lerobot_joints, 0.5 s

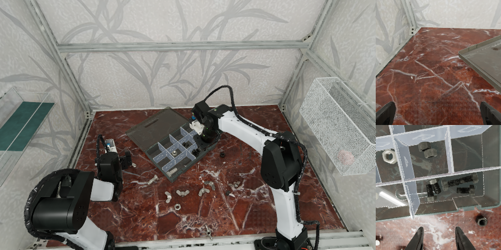R joints 33 120 106 -62 0 2, 389 -52 106, 20 14 -97, 53 -85 -1, 34. L joints -3 92 21 50 -18 -2, 384 342 81, 90 27 -35, 27 -96 -7, 93. Camera -120 36 816, 67 -3 -74, -5 -100 0
{"right_j1.pos": 33.3, "right_j2.pos": 120.4, "right_j3.pos": 106.4, "right_j4.pos": -62.0, "right_j5.pos": 0.3, "right_j6.pos": 1.5, "right_grip.pos": 37, "left_j1.pos": -2.8, "left_j2.pos": 91.8, "left_j3.pos": 20.8, "left_j4.pos": 49.9, "left_j5.pos": -18.3, "left_j6.pos": -2.2, "left_grip.pos": 100}

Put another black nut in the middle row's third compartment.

{"right_j1.pos": 24.9, "right_j2.pos": 116.6, "right_j3.pos": 97.0, "right_j4.pos": -60.0, "right_j5.pos": -1.0, "right_j6.pos": -2.6, "right_grip.pos": 38, "left_j1.pos": -2.8, "left_j2.pos": 91.8, "left_j3.pos": 20.8, "left_j4.pos": 49.9, "left_j5.pos": -18.3, "left_j6.pos": -2.2, "left_grip.pos": 100}
